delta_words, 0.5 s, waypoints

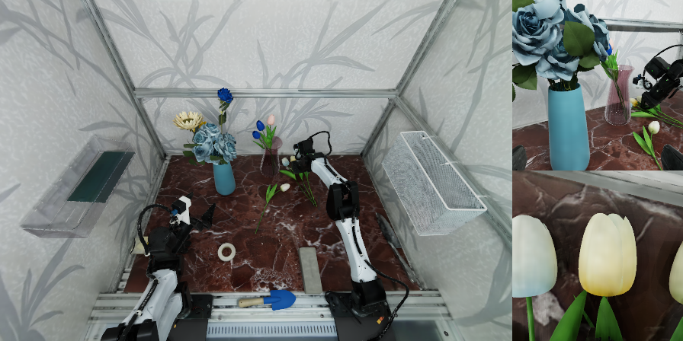R 227 867 740, -11 85 52, 97 -2 24, 3. L -191 641 392, 45 -10 89, 89 0 -45, 95. Camera 882, 0 77 64, 100 0 0

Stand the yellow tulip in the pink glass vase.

R up 25 near 2 tipaway 2 tipleft 1 close 3 L right 0 tipaway 0
